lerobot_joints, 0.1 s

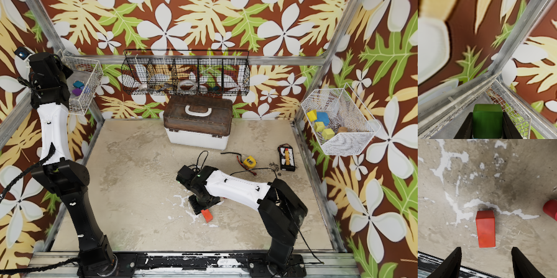R joints 54 101 73 -59 3 25, 195 -43 84, 5 1 -100, 49 -87 2, 58. L joints 16 129 151 -28 -15 -29, 589 525 455, 84 53 -12, 53 -73 43, 28. Camera -108 -60 898, 62 0 -78, 0 -100 0
{"right_j1.pos": 53.9, "right_j2.pos": 101.4, "right_j3.pos": 73.0, "right_j4.pos": -58.9, "right_j5.pos": 3.5, "right_j6.pos": 24.5, "right_grip.pos": 61, "left_j1.pos": 16.1, "left_j2.pos": 129.0, "left_j3.pos": 150.7, "left_j4.pos": -28.3, "left_j5.pos": -15.4, "left_j6.pos": -29.0, "left_grip.pos": 29}

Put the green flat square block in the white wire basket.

{"right_j1.pos": 53.5, "right_j2.pos": 102.5, "right_j3.pos": 71.8, "right_j4.pos": -58.7, "right_j5.pos": 1.3, "right_j6.pos": 21.6, "right_grip.pos": 61, "left_j1.pos": 15.6, "left_j2.pos": 129.6, "left_j3.pos": 153.5, "left_j4.pos": -28.0, "left_j5.pos": -15.8, "left_j6.pos": -29.9, "left_grip.pos": 0}
